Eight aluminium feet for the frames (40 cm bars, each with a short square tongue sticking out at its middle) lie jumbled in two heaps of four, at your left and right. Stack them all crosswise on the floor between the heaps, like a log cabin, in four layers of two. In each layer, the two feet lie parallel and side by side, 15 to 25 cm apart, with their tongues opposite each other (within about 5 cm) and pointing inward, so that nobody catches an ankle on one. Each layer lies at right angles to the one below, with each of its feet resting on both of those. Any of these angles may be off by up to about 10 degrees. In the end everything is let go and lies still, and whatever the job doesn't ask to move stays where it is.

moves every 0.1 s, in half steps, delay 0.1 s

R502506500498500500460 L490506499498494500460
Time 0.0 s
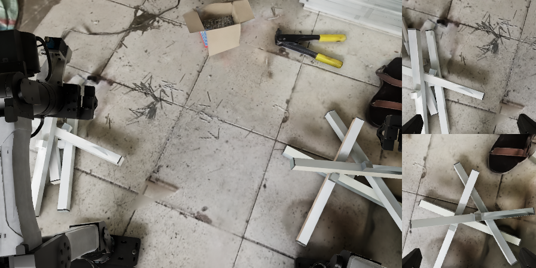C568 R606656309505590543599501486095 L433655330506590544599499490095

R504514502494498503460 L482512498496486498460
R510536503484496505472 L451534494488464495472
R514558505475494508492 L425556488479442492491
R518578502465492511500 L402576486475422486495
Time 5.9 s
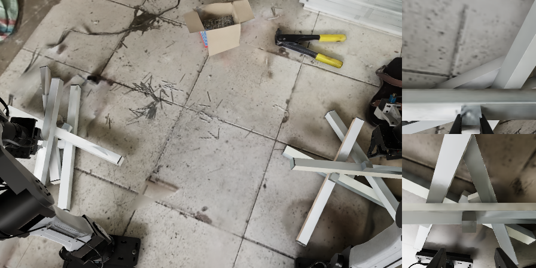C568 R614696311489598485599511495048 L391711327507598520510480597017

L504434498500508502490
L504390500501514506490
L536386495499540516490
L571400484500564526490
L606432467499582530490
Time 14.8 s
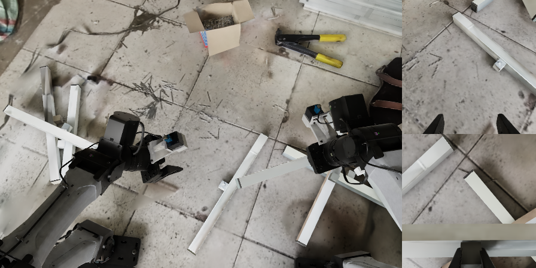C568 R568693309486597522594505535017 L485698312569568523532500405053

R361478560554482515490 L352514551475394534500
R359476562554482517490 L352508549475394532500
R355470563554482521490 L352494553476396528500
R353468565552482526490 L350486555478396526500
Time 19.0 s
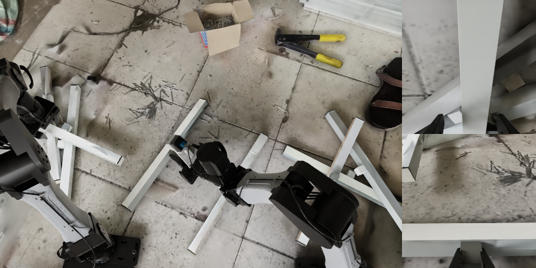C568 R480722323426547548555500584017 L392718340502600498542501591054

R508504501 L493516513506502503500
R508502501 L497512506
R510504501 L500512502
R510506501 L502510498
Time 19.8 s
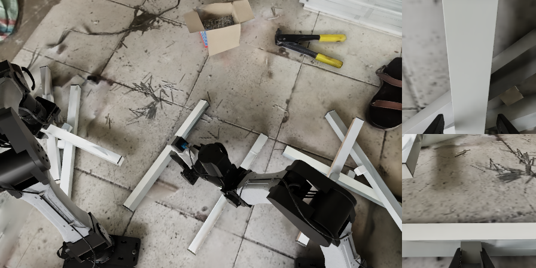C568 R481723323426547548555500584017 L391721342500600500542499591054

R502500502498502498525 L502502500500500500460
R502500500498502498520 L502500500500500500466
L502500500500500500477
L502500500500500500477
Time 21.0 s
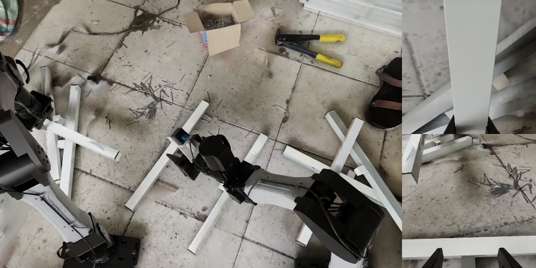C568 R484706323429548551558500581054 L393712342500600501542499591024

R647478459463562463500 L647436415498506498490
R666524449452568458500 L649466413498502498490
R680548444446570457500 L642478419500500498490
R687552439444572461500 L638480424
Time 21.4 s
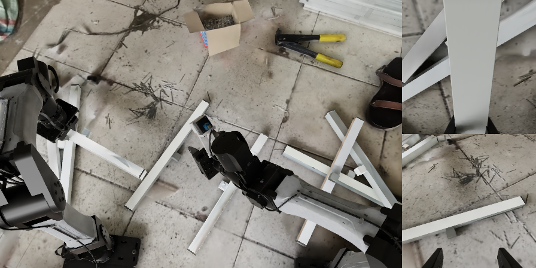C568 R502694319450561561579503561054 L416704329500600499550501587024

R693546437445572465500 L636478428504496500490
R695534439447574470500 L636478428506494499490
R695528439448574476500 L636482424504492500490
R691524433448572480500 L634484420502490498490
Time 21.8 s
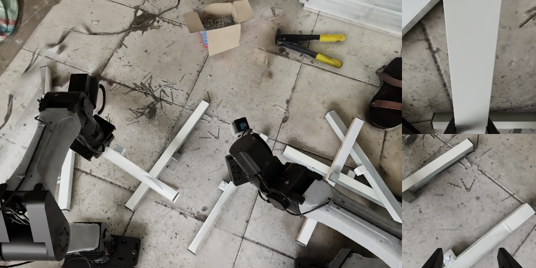C568 R528697313479581555595504530054 L440703317500600500556500583024

R687520430448572484500 L631486418500488498490
R676518426449568490500 L626488421500486498490
R664516421448564497500 L622490421500484498490
R646518423452556502500 L610500428500482498490
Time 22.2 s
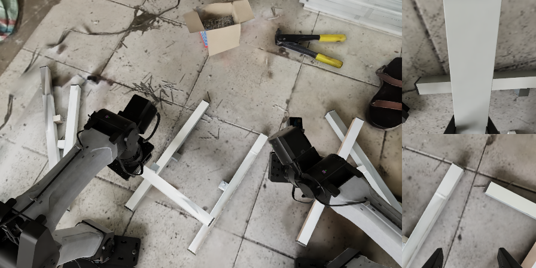C568 R557698307502591540599502490054 L463703305500600500561500579024

R630520422454550506500 L601508435500482498490
R604522429460540507500 L569532458500480498490
R584528432464534507500 L544550478500482498490
R555532443470522507500 L520552494502482498490
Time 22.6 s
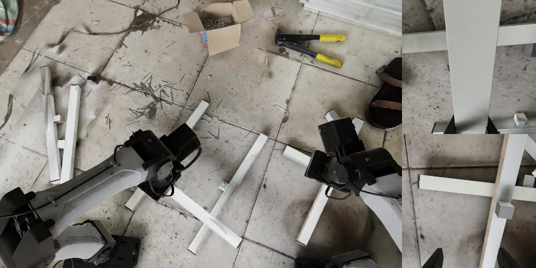C568 R579699301509597523591502458054 L478707295499600499561501580024

R538532451474514506500 L514542503502488496490
R517528462480504506500 L514522505503492494490
R505524469484500503500 L512510505503496494490
R498518474486496503500 L510500503503496494490
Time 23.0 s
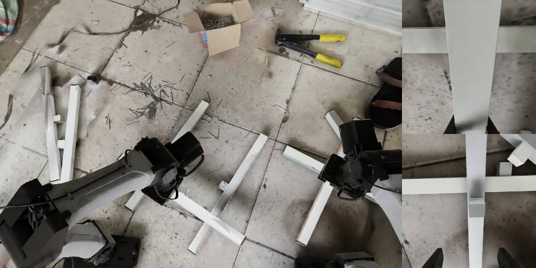C568 R586702297508598516585501448054 L479715295499600499556502583024

R498514478488496501500 L506496499
R498512480488496501500 L504494498
R498512480488496501500 L504494498
R498512480490496501500 L504492498
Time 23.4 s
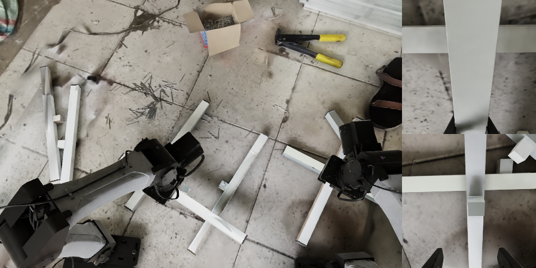C568 R586703297507599515585501448054 L480715295500600500556500583024

R500510482490496501500 L504492498
R501508484492498501500 L504492498
R501504490494498501500 L504492498
R499502494 L502492498
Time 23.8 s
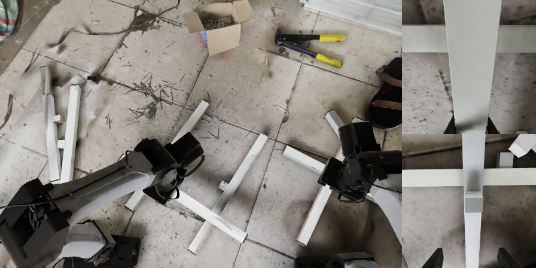C568 R586704295507599511586500449054 L480715295500600500555500584024

L502494500
L500494500
hold
hold
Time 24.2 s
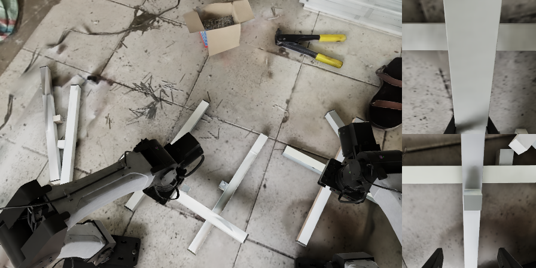C568 R586704294506599510586499450054 L480715295501600500555500584024

hold
hold
hold
hold
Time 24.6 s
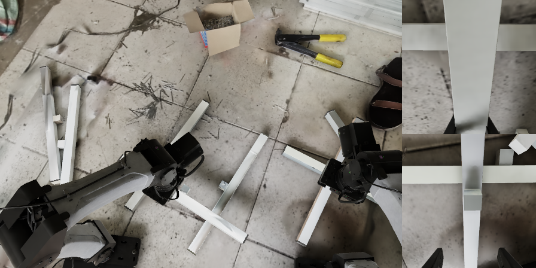C568 R586704294506599510586499450054 L480715295500600500555500584024

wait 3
R504524504 L500508502
R510548505502502502500 L498516504
R513578511 L498528504500502502490
R512590523506500503500 L498538504
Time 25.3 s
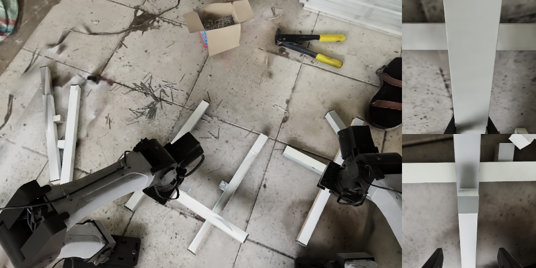C568 R587709293506600507586498449054 L480714295501600500555499584024

R505574532510498501500 L496542500
R501552538514496501500 L494540499
R499520540516496501500 L494532501
R499504534514498501500 L494524501
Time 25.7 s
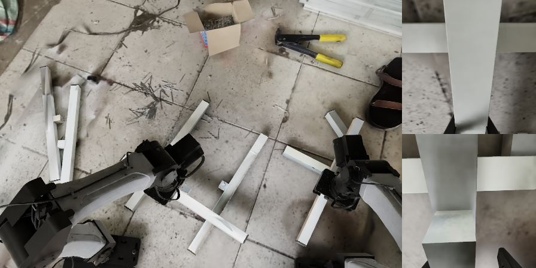C568 R588722293506600505586498448054 L480717295501600500555499583024

R500498524510498501500 L494522499
R499498516508500501500 L492522499
R499498512 L492522497
R499498510 L492522497
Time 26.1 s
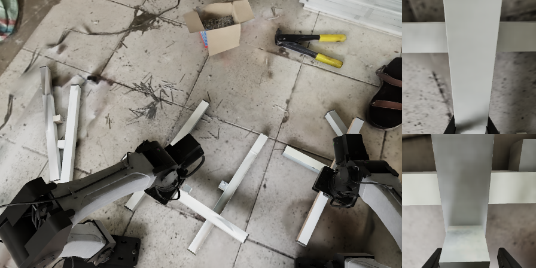C568 R588722295505599509586500449054 L481718296502600501555498583024

R501500506504500500460 L492518497496500504524
R500500504502500500460 L496510500498500502524
R500500502502500500466 L498504502500500500520
R500498502500500500477 L498504500
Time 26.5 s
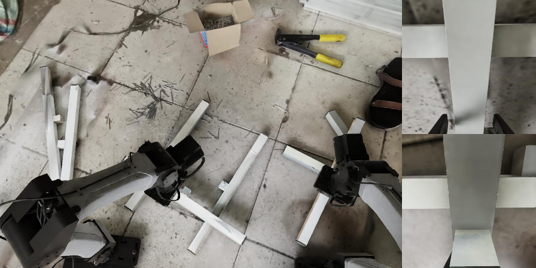C568 R588722296505599510586501449024 L480720295500600500556500583046

R500486500500500500477 L496490498
R500474500500500500477 L496478498
R500432500500498498490 L498436498
R500392502 L500396500
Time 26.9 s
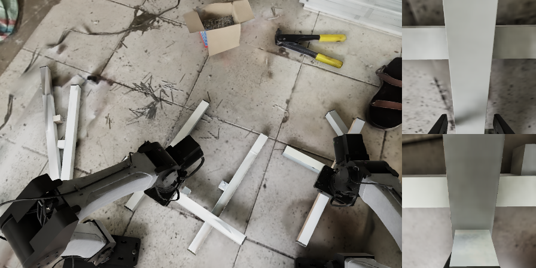C568 R588721295505599509586501449024 L480720295500600499556501583047

R475376518493480487490 L464384523502510498506
R448386521480462476490 L417396535500520500506
R421430519469446463490 L367436542497528506500
R417466517464442451490 L357460543495540508500
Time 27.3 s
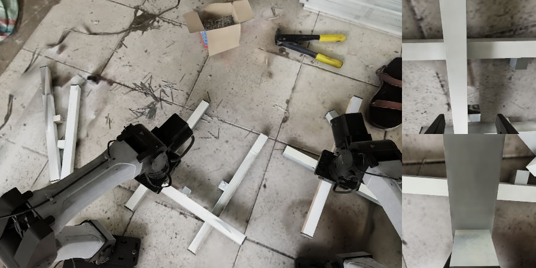C568 R581704302508599511592496462024 L474705302503600502556496583052

R423486519471442442490 L362474548495548506500
R428486530480442437490 L368480554498554504500
R429482542492442436490 L373480561500558502500
R430478548500440436490 L373486567500558502500
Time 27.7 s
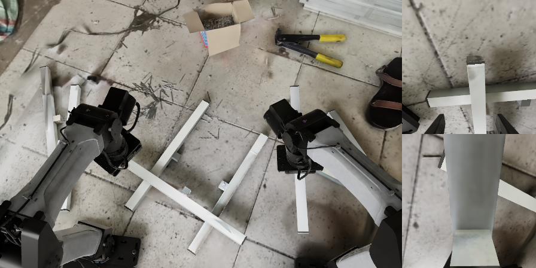C568 R563704307529596503596471498024 L450702311501600500565500576052

R430476552508436435490 L374488571500558502500
R428474554512432435490 L372488573502558502500
R427472559521432436490 L372486575504558502500
R423472563525430438490 L370486580506556501500
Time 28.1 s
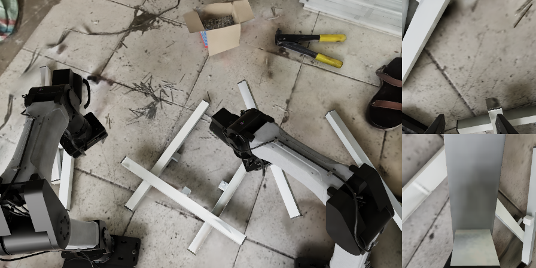C568 R547704315549585520580447527024 L427702322501600498578501563052

R423472565531430441490 L372488579506554503500
R422472567535430443490 L376490577504552504500
R420480569540434450490 L387500568502548504500
R418488569543438458490 L397506561502544504500
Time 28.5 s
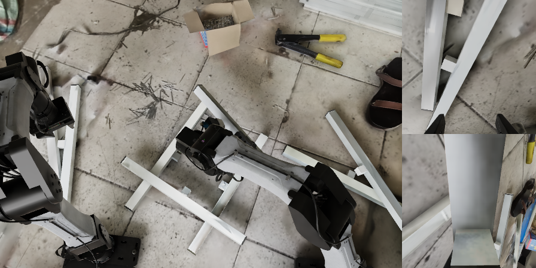C568 R534704322556568547552427544024 L406702334501600500589500546052

R437510558537452469490 L418520545500536502500
R457534542532464475490 L433528536500532502500
R474542528523478482490 L456532526500524502500
R480538520519486488490 L472530525504518504500
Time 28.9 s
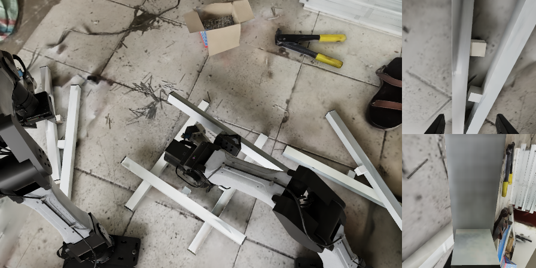C568 R526709328550554567532416544024 L392708340501600498595500531052

R481518516517492492490 L482516522506510503500
R485506511516494495490 L488508519506506503500
R489496507513496493490 L491504513504504504500
R492494505511498491490 L493504511
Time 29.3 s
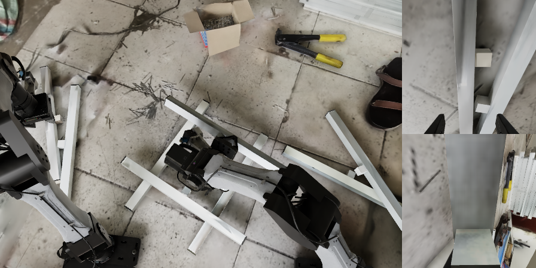C568 R524714330548551571530414542024 L390710342500600499597500526052

R494494503509498491490 L495504508
R494494501509498491490 L497504506
R494490501509498493490 L497504506
R494492503507498493490 L498504504
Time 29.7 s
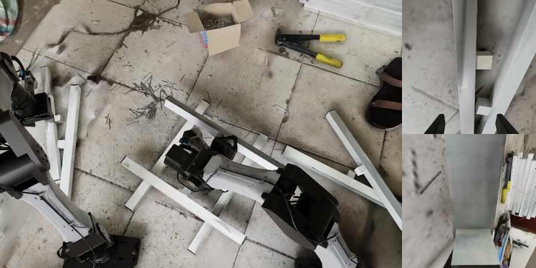C568 R524714330549550572528413541024 L390711343500600500597500525052

R496492502506500495490 L498502502
R498494504
R498494502
R500494500
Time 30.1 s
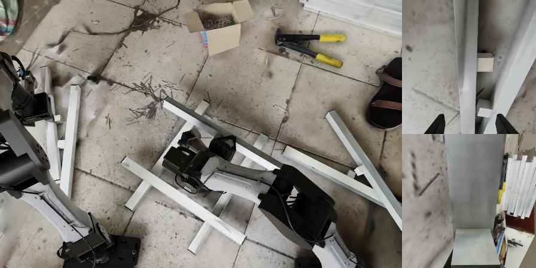C568 R523714330549546574525411539024 L389711343499600500597501525052

hold
hold
hold
hold
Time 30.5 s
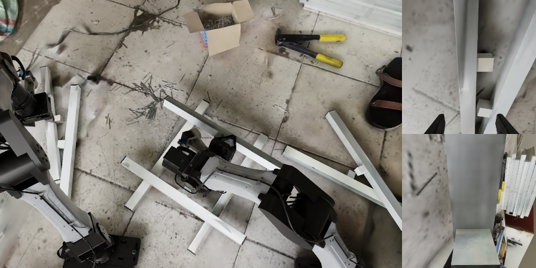C568 R524713330550546574525411538024 L389711343499600500597501525052

hold
R498508500 L500522500
R498516498498498504490 L498544498500498498500
R496528496 L496574498
R498540496 L494588501
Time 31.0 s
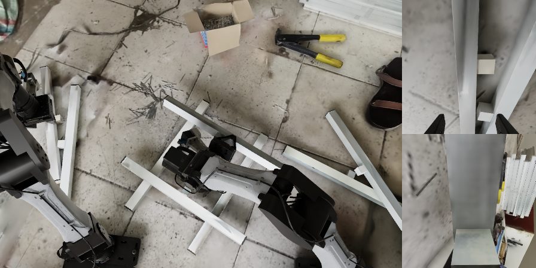C568 R523713331549546574526411538024 L390715343500600499597501525052

R499542494 L492574505
R503542494 L491552511506498501500
R503534494 L489522515508498503500
R503526494 L489506515508500503500
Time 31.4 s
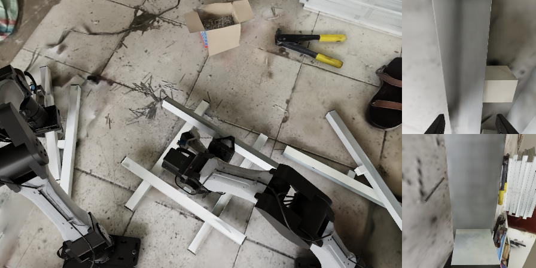C568 R523716331549546574527411537024 L390727341501600497597500526052

R503522494 L493502509
R505522492 L496500502
R505522492
R503520494
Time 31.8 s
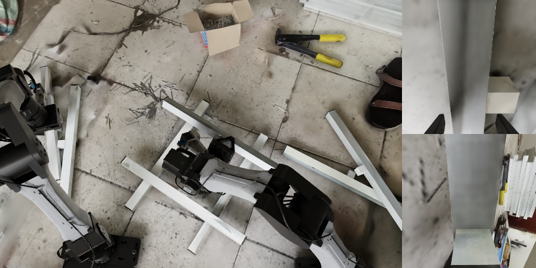C568 R523717330548546574527411537024 L389727343499600500597501525052

R502514496
R500508498
R500504498498500500531 L500498502502500500460
R500502500498500500531 L502498502502500500460
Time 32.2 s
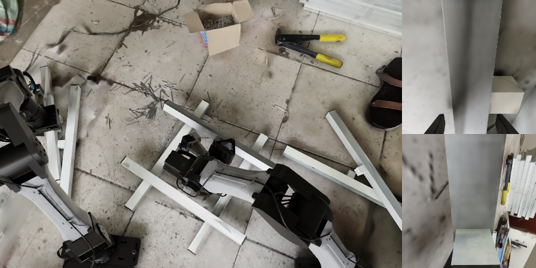C568 R523719330549547574527412538026 L389728343499600500597501526043

R500500500498500500525 L502498502502500500467
L502498500500498500477
L502498500500500500477
L502498500500500500477
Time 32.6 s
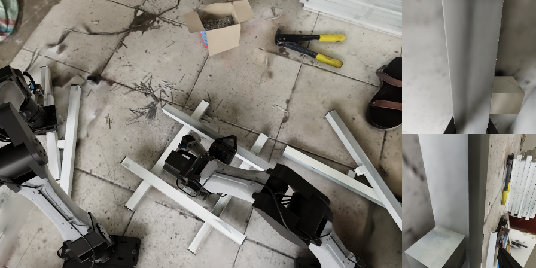C568 R523719330548547574527412539054 L389728343499600500597501526024

R493494491 L502486502
R488488481 L502476502
R475458462 L500438500
R465428447 L502400500
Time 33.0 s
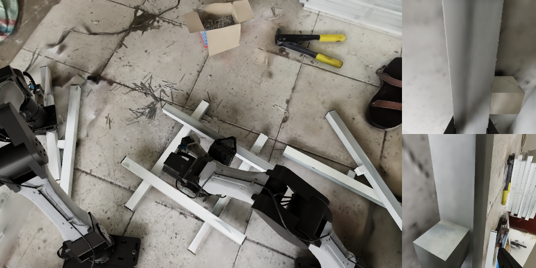C568 R522719328548547574526412540054 L389727343500600499597501526024

R494392458495506506500 L516362497502506500490
R536370475489512509500 L528338496504510502490
R603386489477522518500 L573364480504522500490
R647404501470530529500 L611400464500532498490
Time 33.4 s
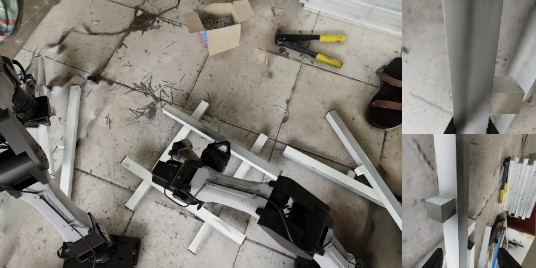C568 R519708322547551572527414544054 L389711343499600501597501524024

R673444501463532533500 L644444453496540496490
R674480495457528532500 L652472449494542497490
R660502490455524536500 L644484453498540498490
R648506491457522542500 L639484460502538500490
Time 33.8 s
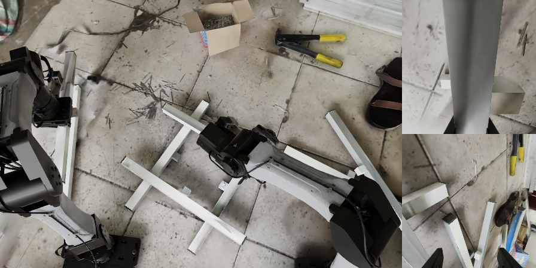C568 R548698323551569551549428549054 L411703336500600499600500503024

R642502494462520545500 L635482464504536500490
R638498496464518549500 L634480470506534499490
R634500494464516551500 L632484470506532499490
R632500495464514553500 L634486468506530499490
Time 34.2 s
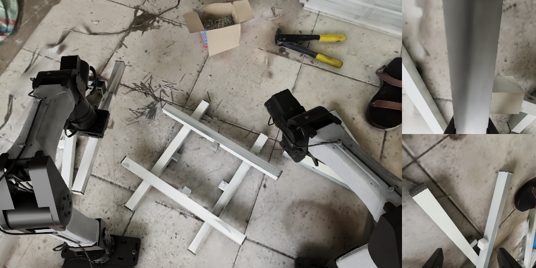C568 R576699323542587526572451549054 L435703329500600498598499479024

R626498493467512555500 L632488466506528499490
R618494498471510557500 L628486469506528499490
R604508497471508555500 L616492472506524499490
R591522490469506555500 L608496475506522497490
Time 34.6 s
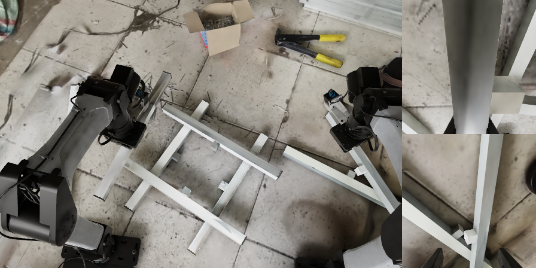C568 R603699324522597506588478541054 L457703323500600498591499458024

R565532486472504549500 L591506480506516497490
R547536486478502544500 L577514485504514498490
R521534486485500535500 L554524493504508500490
R505530490492498527500 L538530499502506500490
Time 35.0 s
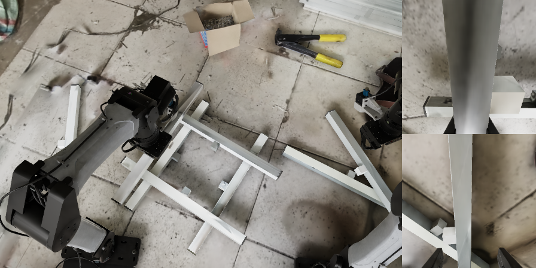C568 R618706323501600491593502536054 L471704318501600499585499447024

R494516495498498518500 L520524502
R492506497499498514500 L515516507
R492502497499500510500 L511506507
R494500497499500508500 L511504507
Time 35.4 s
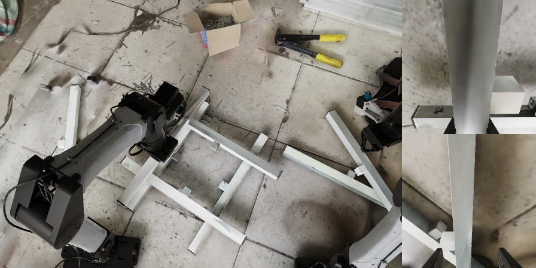C568 R618710323495599488593509537054 L474708318501600499583499445024

R496498496501502508500 L508502503
R496496496501502508500 L508502503
R496496496501502506500 L508502501
R496496496 L508502501
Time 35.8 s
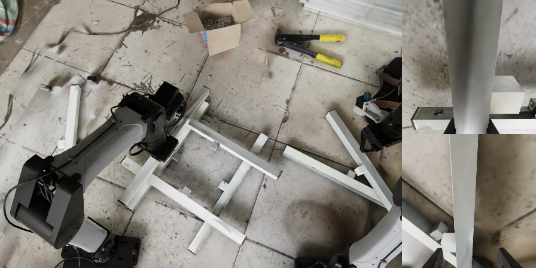C568 R618710323493599488592510537054 L474708318501600500584499445024

R496496496 L506500501
R498496496 L502498504
R500496498 L500496504
L500496504
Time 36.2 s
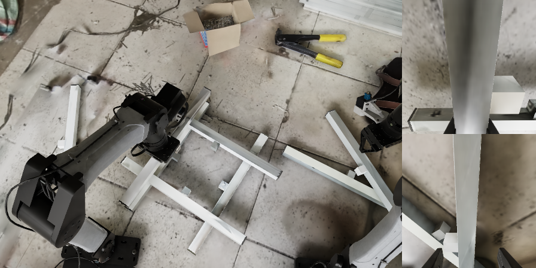C568 R617710322492599488592512536054 L474708317501600499584499445024

L500496504
L503496506
L503496506
L502496504
L502496504
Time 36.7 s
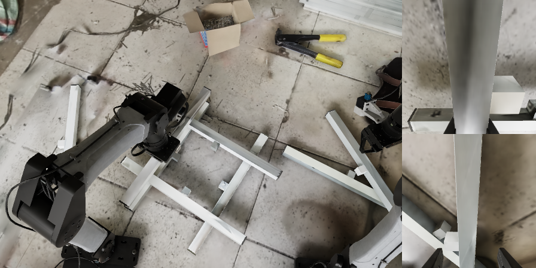C568 R617710322491599488592513536054 L475708318501600499584499445024

hold
hold
hold
hold
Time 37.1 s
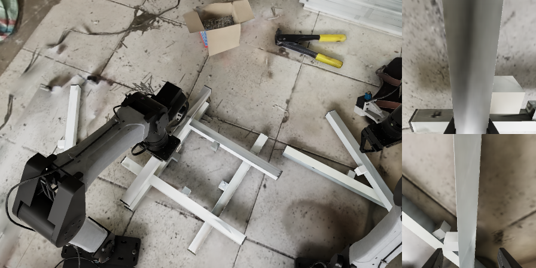C568 R618710322491599488592512536054 L475708318501600500584499445024

hold
R498520496498500500500 L500510500
R493538493496502500500 L502518500
R491566489 L502532498
R489588485 L499544494
R491580491 L495546490
R496566500 L495538492
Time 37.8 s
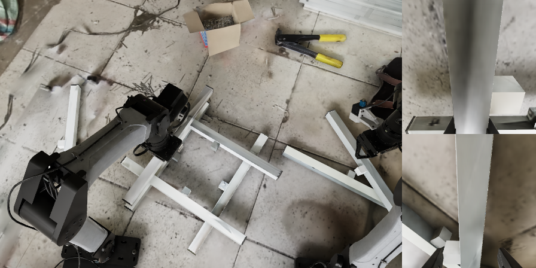C568 R616717319490598485592514536054 L476711319502600501583499445024

R501542508 L495524494
R501528506 L495518494
R498522502 L493516491
R496520496 L491514489
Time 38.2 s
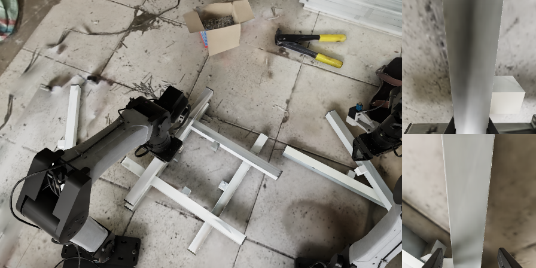C568 R617721320491599487592513536054 L476713319502600501584499445024

R495520494 L491514487496500504490
R495518494 L491514487496500504490
R496512496498502500460 L493512489496500504524
R498504498498502500460 L495506494498500502524
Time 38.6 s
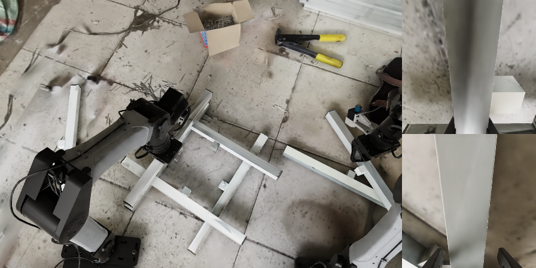C568 R616724320491599487593513535044 L476714318501600500583499445025

R498500500500500500466 L498504498498500502520
R498498500500500500477 L496504498
R498486500500500500477 L498492498
R498472500500500500477 L498480498
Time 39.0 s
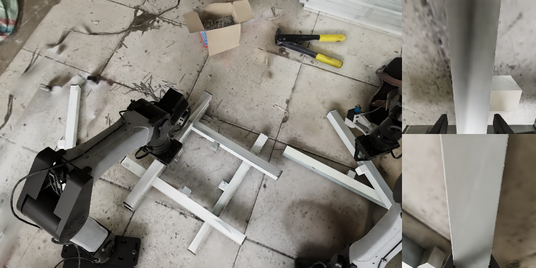C568 R616724320491599486593513534024 L476715318501600500583499445047

R498428500 L498440498500498500500
R498384500500502500490 L500404500
R459364516506514495490 L465388509502488498527
R416362523511524493490 L422390509502480500527
